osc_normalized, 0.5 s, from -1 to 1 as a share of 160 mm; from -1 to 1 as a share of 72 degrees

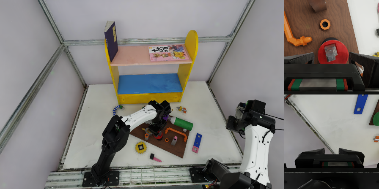R 189 -425 220, 36 -23 -91, 48 87 -3, 32. L 235 -43 83, -15 -17 -97, -73 68 -1, 60. Camera -118 62 877, 65 -1 -76, -3 -100 -2

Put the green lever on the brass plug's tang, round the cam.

[0.000, 0.000, 0.000, 0.000, 0.000, 0.000, 0.31, -0.158, 0.655, 0.239, 0.291, -0.100, -0.056, -0.03]
